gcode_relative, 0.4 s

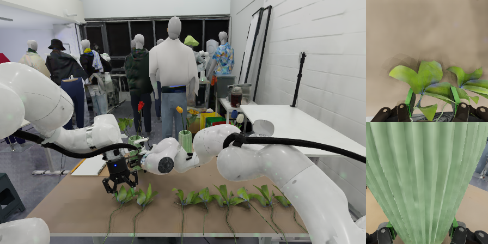R 676 242 44, 75 56 -35, 60 -80 0, 73. L 383 219 41, -23 -22 -95, 23 -96 17, 57. Camera -304 -32 606, 94 1 -33, 1 -100 -1

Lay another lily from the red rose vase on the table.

T1 G91 G1 X0.0 Y0.0 Z0.0 A0.0 B0.0 C0.0 S32.5
T2 G91 G1 X-0.2 Y-0.4 Z-9.5 A0.2 B0.3 C0.0 S75.2
